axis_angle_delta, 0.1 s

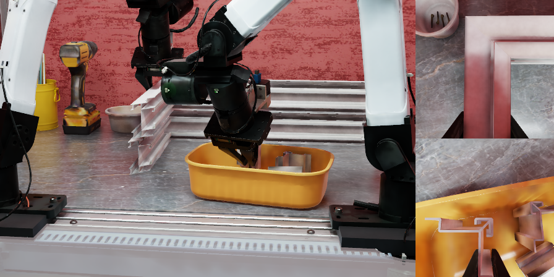R 165 -77 59, 53 -21 -82, -37 -93 0, 9. L 418 122 131, 45 2 -89, 1 -100 -2, 37. Camera -870 -114 351, 96 10 -24, 10 -99 0

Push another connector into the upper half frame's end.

right position: -1.0 -1.2 6.6; rotation: 0.92 -0.38 0.10 0.3; gripper: 0.0
left gripper: 0.0
